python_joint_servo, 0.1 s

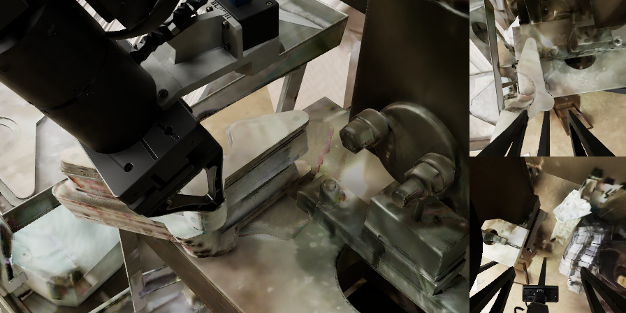R joints -12 78 99 -84 -6 -11, 279 -352 303, 47 1 -88, 1 -100 -1, 93. L joints -36 71 48 -38 -4 -6, 251 145 114, 44 -23 -87, -48 -88 -1, 57. Camera -26 -47 460, 62 34 -70, 49 -87 0
right.servo_j([-0.210, 1.357, 1.724, -1.457, -0.108, -0.192])
right.gripper.move(0.093)
left.servo_j([-0.623, 1.234, 0.841, -0.664, -0.072, -0.099])
left.gripper.move(0.057)

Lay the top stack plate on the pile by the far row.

left.servo_j([-0.613, 1.251, 0.843, -0.653, -0.068, -0.109])
